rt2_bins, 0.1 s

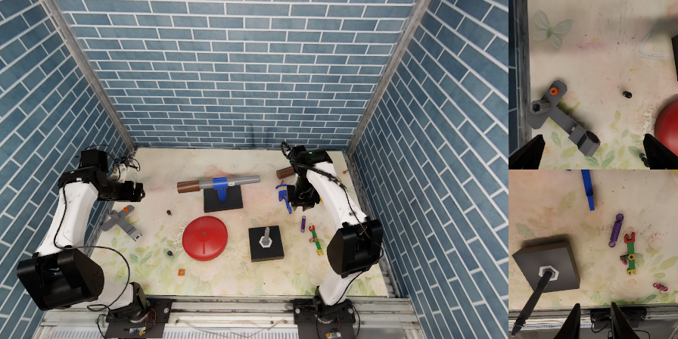R 292 -229 185, -5 -1 -100, -2 -100 1, 28. L 330 376 200, 40 -1 -92, 0 -100 1, 92. Camera -108 -59 899, 63 -1 -78, 0 -100 2

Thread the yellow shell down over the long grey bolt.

0 134 119 125 128 128 114 178 128 128 128 128 128 128 0
